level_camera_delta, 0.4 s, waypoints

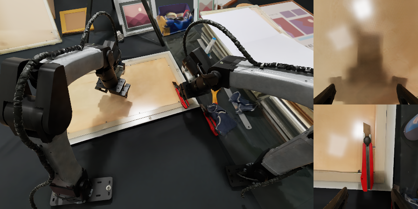R 156 527 360, -12 93 35, 94 0 34, 64. L -162 574 378, 2 100 8, 96 0 -28, 93. Camera 624, 3 87 49, 100 -4 0

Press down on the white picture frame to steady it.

R502466500504501501501 L497447493504500499500
